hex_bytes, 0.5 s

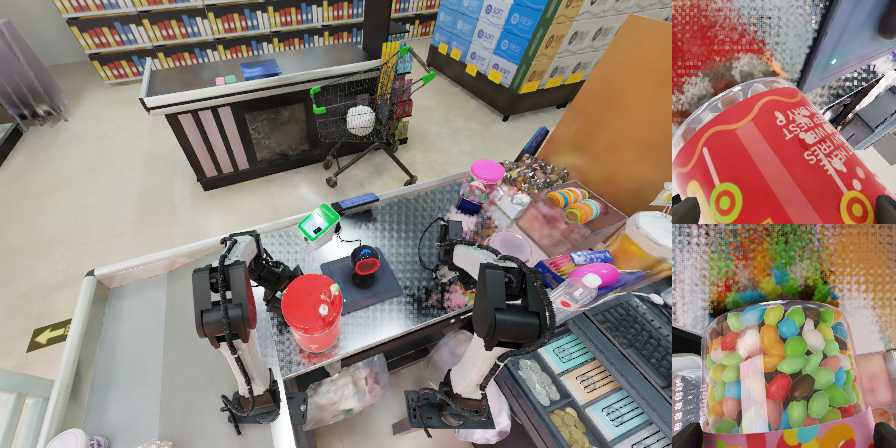R 435 762 445, 73 67 15, -10 -12 99, 94. L -120 749 349, 73 64 -24, 67 -58 46, 94. Camera 842, -1 76 64, 100 2 0

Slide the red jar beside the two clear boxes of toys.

63F939A448C87BC87D0006A476A8AC80781C52E000
